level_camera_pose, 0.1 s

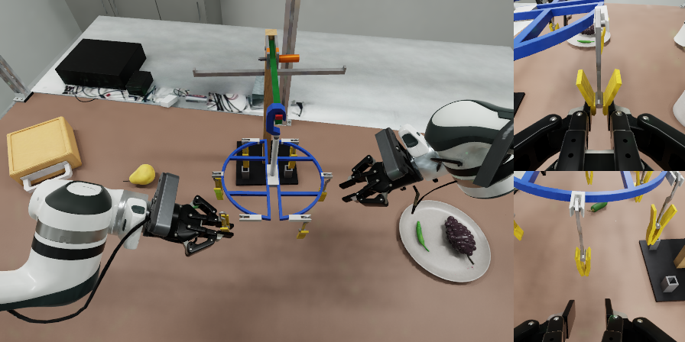R 228 620 364, -71 71 0, 0 0 100, 37. L -69 587 245, 90 44 1, 1 1 -100, 18. Camera 839, 0 82 57, 100 0 0
R557655341429571500500500600037 L483647311590544501501501400018

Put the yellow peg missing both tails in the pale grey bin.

L483646311591542500500500400000
